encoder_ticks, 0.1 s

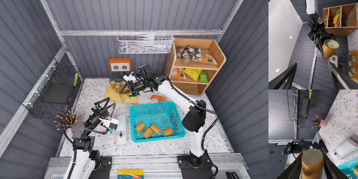R joints 38 120 120 -43 -60 39, 311 127 307, -25 91 -33, 29 -26 -92, 49. L joints -4 31 19 33 38 78, 227 182 345, 68 -67 29, 22 -19 -96, 78. Camera -123 60 873, 63 0 -77, -2 -100 -1
2477,3409,3408,1558,1363,2494,49,1997,2399,2260,2428,2483,2930,78

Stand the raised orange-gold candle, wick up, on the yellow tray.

2484,3408,3441,1635,1306,2571,5,1979,2384,2224,2451,2487,2976,78
